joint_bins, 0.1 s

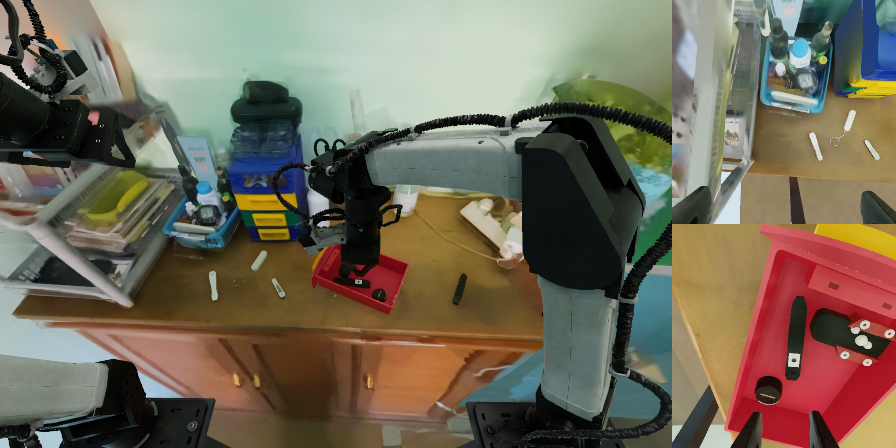R joints 46 116 92 -68 0 -39, 260 -40 82, -3 -2 -100, 99 -10 -3, 30. L joints 13 76 98 -84 6 12, 273 354 320, 47 0 -88, -1 -100 0, 94. Camera -79 -4 555, 69 2 -72, 1 -100 -1

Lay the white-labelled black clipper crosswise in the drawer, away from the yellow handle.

128 128 127 128 128 128 78 128 128 128 128 128 128 255
